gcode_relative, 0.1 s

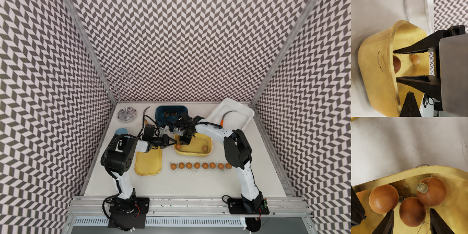R 362 23 46, 9 26 -96, 94 -34 -1, 43. L 336 74 76, 16 -93 -32, -17 -34 92, 0. Camera -111 64 882, 63 1 -78, 1 -100 0

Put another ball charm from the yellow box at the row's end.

T1 G91 G1 X0.0 Y0.0 Z0.0 A0.0 B0.0 C0.0 S41.6
T2 G91 G1 X0.0 Y0.4 Z0.0
